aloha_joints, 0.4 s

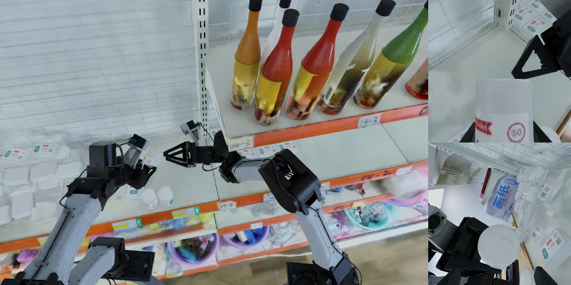R joints 45 135 79 59 -54 73, 307 188 156, -15 99 4, 33 9 -94, 72. L joints 2 52 34 -29 24 18, 269 250 150, 64 -39 -67, -46 -88 7, 47. Camera -112 27 885, 55 2 -83, 7 -100 2
[0.033, 0.914, 0.596, -0.501, 0.420, 0.306, 0.50, 0.785, 2.354, 1.382, 1.037, -0.937, 1.273, 0.76]

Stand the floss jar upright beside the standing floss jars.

[0.033, 0.914, 0.596, -0.497, 0.420, 0.303, 0.03, 0.811, 2.377, 1.434, 0.993, -0.896, 1.270, 0.76]
